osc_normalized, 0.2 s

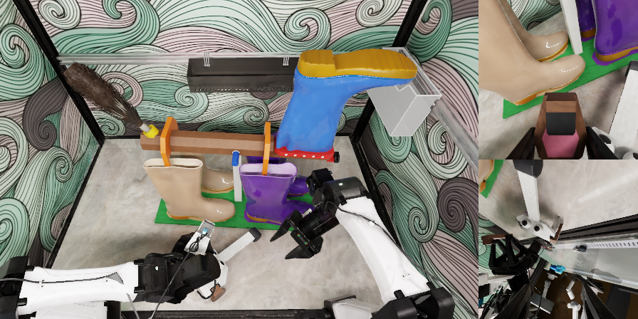R 149 -155 208, -18 64 -74, -64 -65 -41, 53. L 193 67 151, 83 -13 -54, -35 -88 -32, 50. Camera -127 -56 888, 64 1 -77, 0 -100 -1

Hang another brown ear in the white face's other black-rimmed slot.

[0.029, 0.113, 0.058, -0.003, -0.040, 0.153, -0.03, -0.083, -0.160, 0.031, 0.021, -0.114, -0.055, 0.05]
